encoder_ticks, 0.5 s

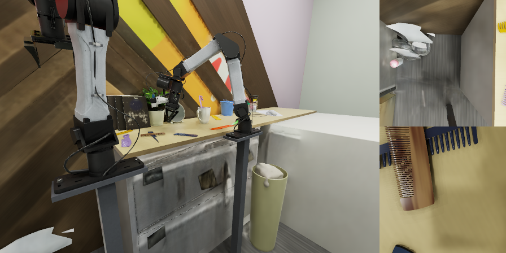R joints 38 102 71 -43 -4 -23, 295 -67 77, 18 21 -96, 87 -48 5, 66. L joints 13 77 97 -84 6 12, 273 358 309, 44 0 -90, 0 -100 0, 92. Camera -448 375 230, 77 -60 -22, -62 -79 -1
2480,3212,2851,1564,2008,1786,66,2201,2927,3154,1089,2117,2185,92

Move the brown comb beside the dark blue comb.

2513,3292,2951,1507,1977,1762,67,2201,2927,3154,1089,2117,2185,92
